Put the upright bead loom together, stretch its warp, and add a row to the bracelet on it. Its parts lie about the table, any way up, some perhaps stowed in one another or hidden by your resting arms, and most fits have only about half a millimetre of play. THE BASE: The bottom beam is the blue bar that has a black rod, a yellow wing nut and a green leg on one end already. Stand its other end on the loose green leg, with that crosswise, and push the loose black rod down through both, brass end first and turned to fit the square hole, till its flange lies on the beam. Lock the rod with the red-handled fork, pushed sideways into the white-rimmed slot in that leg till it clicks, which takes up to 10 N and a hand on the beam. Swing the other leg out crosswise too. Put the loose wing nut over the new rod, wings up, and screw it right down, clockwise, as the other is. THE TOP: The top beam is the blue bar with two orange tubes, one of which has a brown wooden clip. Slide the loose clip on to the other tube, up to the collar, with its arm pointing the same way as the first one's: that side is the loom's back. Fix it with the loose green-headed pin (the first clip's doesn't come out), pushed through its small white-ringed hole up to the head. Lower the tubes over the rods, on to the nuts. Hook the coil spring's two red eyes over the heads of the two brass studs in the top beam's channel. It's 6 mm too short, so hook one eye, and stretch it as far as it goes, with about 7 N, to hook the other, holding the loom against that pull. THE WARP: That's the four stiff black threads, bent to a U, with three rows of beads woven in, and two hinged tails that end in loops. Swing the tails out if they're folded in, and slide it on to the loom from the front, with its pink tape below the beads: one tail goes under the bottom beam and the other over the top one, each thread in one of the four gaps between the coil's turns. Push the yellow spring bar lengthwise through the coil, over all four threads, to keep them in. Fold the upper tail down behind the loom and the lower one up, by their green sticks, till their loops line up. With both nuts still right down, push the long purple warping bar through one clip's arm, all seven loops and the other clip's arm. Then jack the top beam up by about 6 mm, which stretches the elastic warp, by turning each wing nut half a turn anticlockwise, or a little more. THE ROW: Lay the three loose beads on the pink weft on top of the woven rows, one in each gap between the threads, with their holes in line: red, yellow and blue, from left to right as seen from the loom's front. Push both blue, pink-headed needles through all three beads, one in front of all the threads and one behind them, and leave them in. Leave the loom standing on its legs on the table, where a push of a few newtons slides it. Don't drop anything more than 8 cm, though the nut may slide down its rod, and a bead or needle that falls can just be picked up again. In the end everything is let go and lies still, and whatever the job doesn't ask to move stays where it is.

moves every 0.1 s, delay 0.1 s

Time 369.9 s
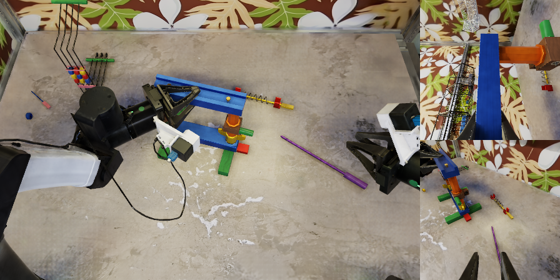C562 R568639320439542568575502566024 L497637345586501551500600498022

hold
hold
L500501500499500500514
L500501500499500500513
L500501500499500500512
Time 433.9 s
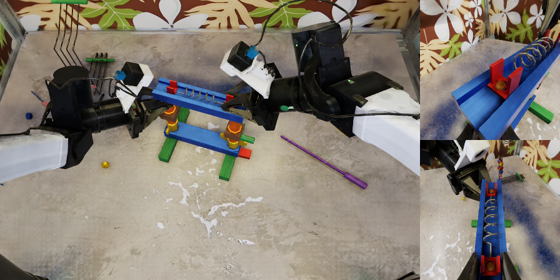C562 R510633336420554526531501595026 L482646347586525545546501411022

R499495502
R499495502
R499495502
R499495503
R498495503
R498495503
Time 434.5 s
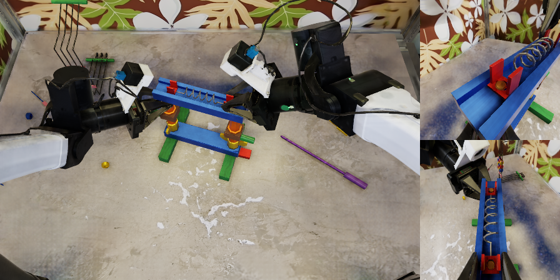C562 R510633336420555525531502595026 L482646347586525545546501411022

R498495503
R498495503
R498495503
R498495503
R498495503
R498495502
R498496502
R498497501
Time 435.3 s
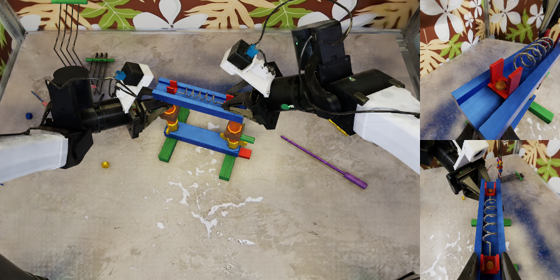C562 R510632336420555526532501595026 L482646347586525545546501411022

R498497501
R498498501
R499499500
R499499500
hold
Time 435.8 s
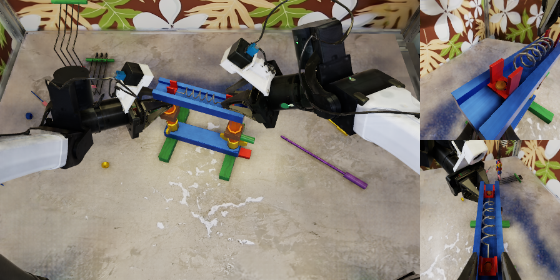C562 R510631337420554527532500595026 L482646347586525545546501411022

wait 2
R498500498
R496500497
R496500497
R497500497
R498501498
R499501498
R499501498
R499501498
R499501498
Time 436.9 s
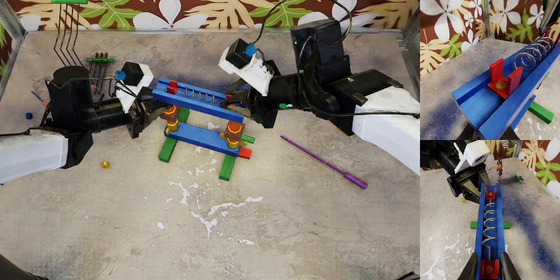C562 R509631337420553526531500595026 L482646347586525545546501411022

hold
hold
hold
hold
R501501500500500500474
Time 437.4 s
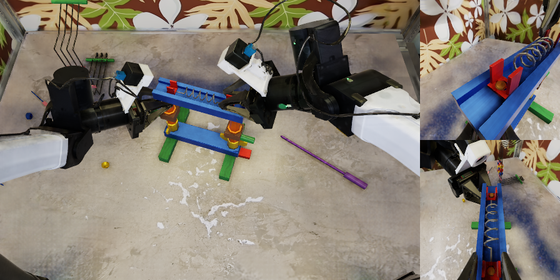C562 R509631336420553526531500595026 L482646347586525545546501411022

R501501500500500500474
R501501499500500500481
R501501499500500500481
R501501499500500500481
hold
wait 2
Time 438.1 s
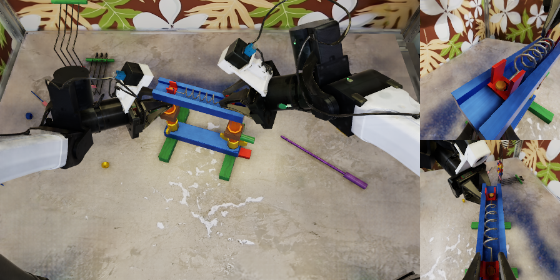C562 R509631336420553526531500595019 L481646347586525545546501411022

hold
R503505499498501498490 L499500501
R505509498497501497490 L498500501500499500490
R506514497495502496490 L498500502
R508518496494503495490 L498501502
R510521496492503494490 L497501503500498500490
R512525495491504493490 L496501503
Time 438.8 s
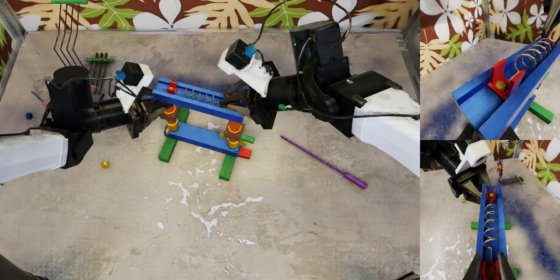C562 R509631336419553527531500595019 L481646347586525545546501411022

R512525495491504493490 L496501503
R513528493490504492490 L496501504500497501490
R514530493488504491490 L495501504
R514532492487504491490 L495501504
R515533492487504490490 L495501504
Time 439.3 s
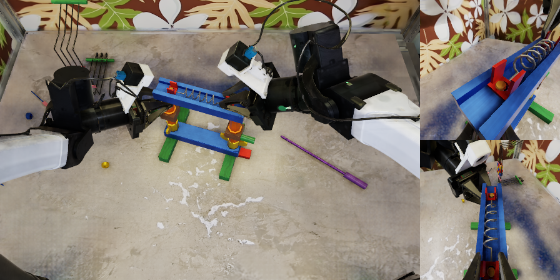C562 R509632336419552527531499595019 L482646347586525545546501411022

R516535491486505490490 L494501504500497500490
R518538491485505489490 L494501504500497500490
R518538491485505489490 L494501504500497500490
R518538490485505489490 L494501504500497500490
R518538490485505489490 L494501504500497500490
R518538490485505489490 L494501504500497500490
R518538490485505489490 L494501504499497500490
R518538490485505489490 L494501504500497500490
R518538490485505489490 L494501504500497500490
R518538490485505489490 L494501504499497500490
R518538490485505489490 L494501504500497500490
R516533492485504491490 L495501504
R513529493485504493490 L496501503
R511525495485503495490 L496501502500498500490
R510520497486503497490 L497500502
R508517498486503498490 L498500502
R507514499487502498490 L498500501500499500490
R506512499488502499490 L498500501
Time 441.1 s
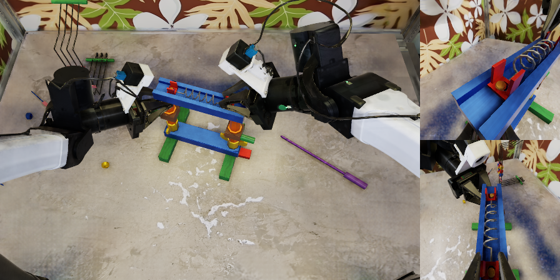C562 R509632336418552526531502595019 L482646347586525545546501411022

R505510500489502499490 L499500501
R504507500490501500490 L499500500
R503504501491501501490
R502504501492501501490
R502504501493501500514 L499500500500500500514
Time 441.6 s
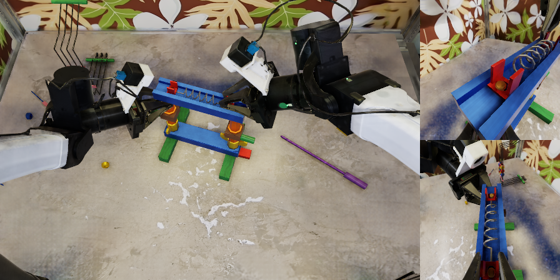C562 R509632336418551524531507595019 L482646347586525545546501411022

R502504501494501500513 L499500500500500500513
R502503501494500500511 L500500500500500500512
R502502502495500500500 L503499497
R502502502496500500500 L504499496
R501502502497500500500 L504499496
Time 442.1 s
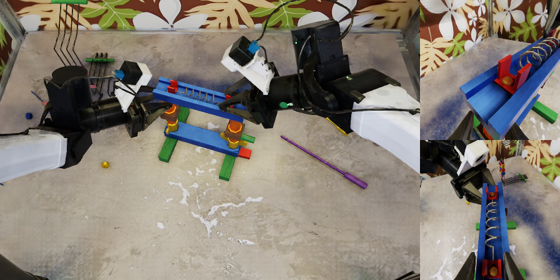C562 R509632336417552522531510594031 L480647348584526547548501412034

R501502501 L504499496
R501502501 L504498497
R501502501 L503498498
R501502501 L502498498
R501502500 L502498498
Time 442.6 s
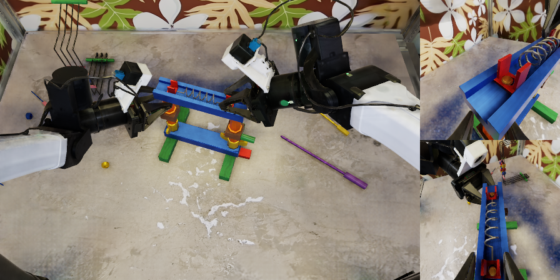C562 R509632337417552521531512594031 L480647348584526547548501412034

R501502501 L502498498
R501502501 L501499499
R501502500
R501502500
R501502500
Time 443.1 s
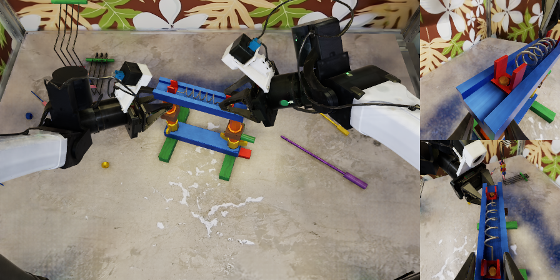C562 R509632337417552521531512594031 L481647348585526546547500412034

R501502500
R501502500
R501502500
R501502500
R501502500
R501502500
R501502500
R501502500
R501502500
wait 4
R512496497500501500500 L488495493499498501500
R523491495500502500500 L475491487499496501500
R524490494 L475490486499496501500
R529488490501502500500 L471487487499493501500
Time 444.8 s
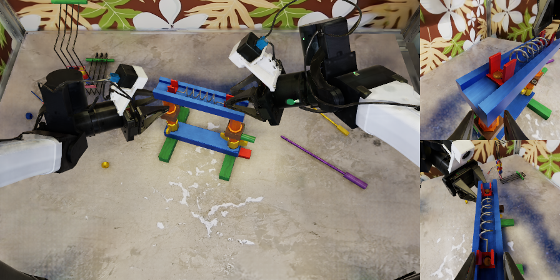C562 R514633338418553523534513593031 L477645345584525547549501413034

R531482488504502502500 L471491486497491502500
R526478489506501503500 L476496487496492502500
R527474489509502504500 L475496490496488502527
R527476489510502505500 L475499492495485503527
R527479487509502505500 L474502492494484503514
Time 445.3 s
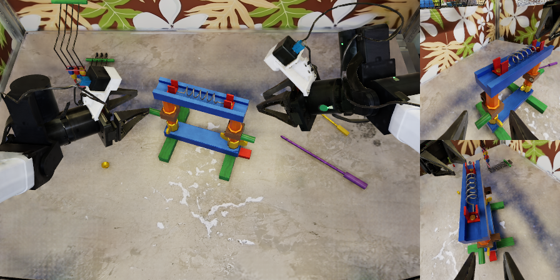C562 R529634336423556530545514588031 L469639340579525555557503418054

R529480488510503506500 L472500494494482503500
R529480487512503506500 L470502495494480502500
R527482486512503506500 L471505495493480502500
R527481487514504506500 L469507498493479501500
R526482486515504505500 L468507502493479501500
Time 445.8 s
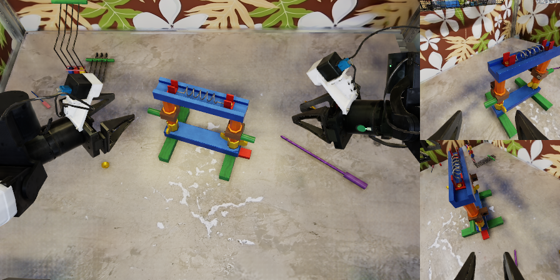C562 R545636331428555542557514581031 L460636336567527569571503429061

R525483487515504505500 L468508504493480501500
R525484486516504504500 L467510512494479501500
R524486485516505503500 L466511518495478500500
R520487486516504502500 L468512520495480500500
R518488486516504502500 L466514528496479500500
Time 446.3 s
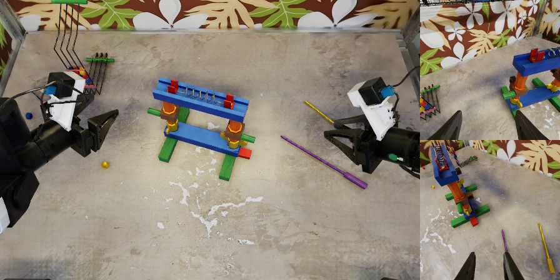C562 R560640325435552556570511571031 L451637338552530580584502445061

R519489486516504501500 L465513535498479500500
R517490487515503501500 L466508536500480500500
R506484493514499500500 L464502540503480500500
R496480499513495500500 L463495543506480500500
R491479501512493500500 L463495543506480500500
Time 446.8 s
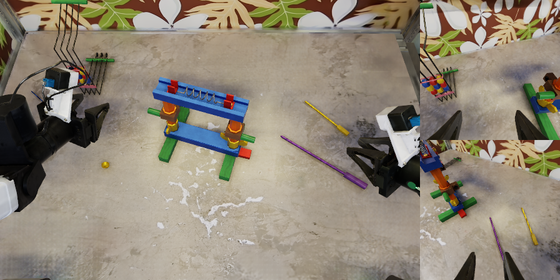C562 R570644319444548567579508561031 L442646347535537586593498463061

R491479502511493500500 L463499542506480500500
R492480502511493500500 L464500540506481500500
R492480502511494500500 L466501537506482500500
R493482502510495500500 L472497528505485500500
R495486501507496500500 L475496524505487500500
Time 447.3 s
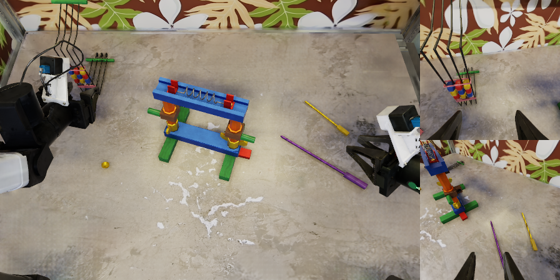C562 R569641319442544568577504563031 L432651360519536591598498480061

R496493501503497500500 L478495522505489500500
R498498500 L479499522505490500500
L481501519503491500500
L483500517503492501500
L484497516503492501500
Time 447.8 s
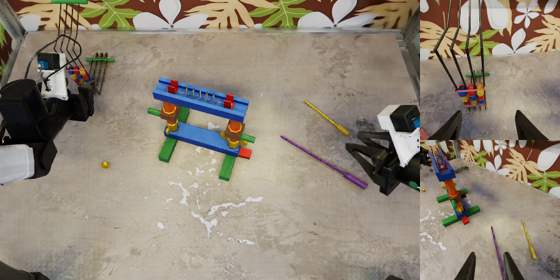C562 R568639319439541568575501566031 L428654365512534593599498488061

L484497515504492500500
L484499514503492500500
L485501514502493500500
L486498513502494500500
L487496511503494500500
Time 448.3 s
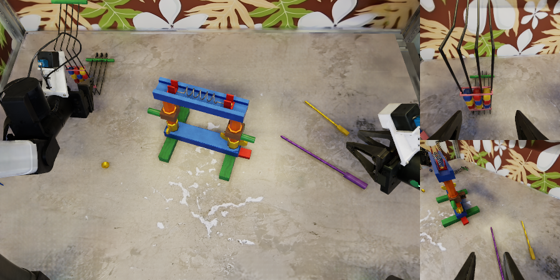C562 R568638320439541568575501566031 L426655368508533594600499492061

L488496508503495500500
L489497507502495500500
L489498507501496501500
L489499506501496501500
L491499506501496500500
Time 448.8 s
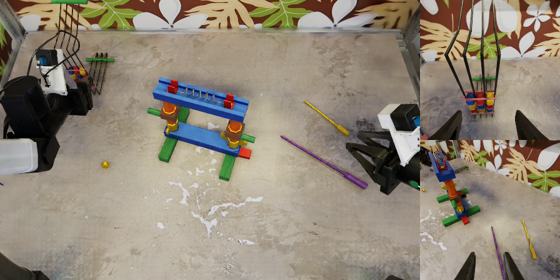C562 R568639319439541568575501566031 L425654369506532595600499494061

L495499504
L498499502
L500498501
hold
hold
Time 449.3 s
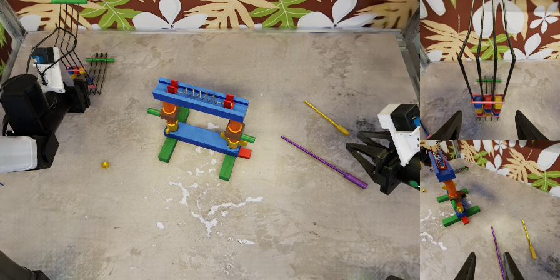C562 R568639319439541568575501566031 L423654370503531595600499497061

hold
L501502502
L501504504
L501505505
L501506506
L501506506
L501505506
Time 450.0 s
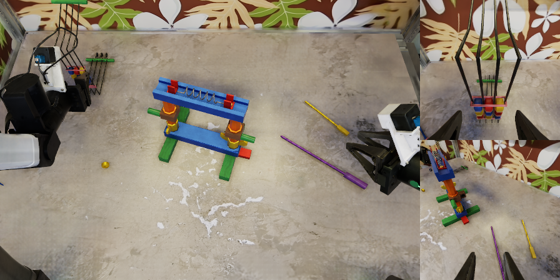C562 R568639320440541568575501566031 L423656372503531595600499497061

L501506505
L501506506
L501506505
L502506506
L502506505
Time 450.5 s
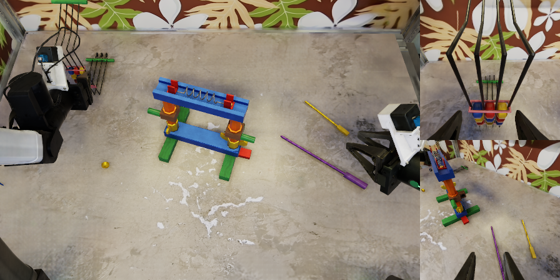C562 R568639320440541568575501566031 L422658374503531595600499497061

L502505506
L501506505
L501507506
L502507505
L502507505
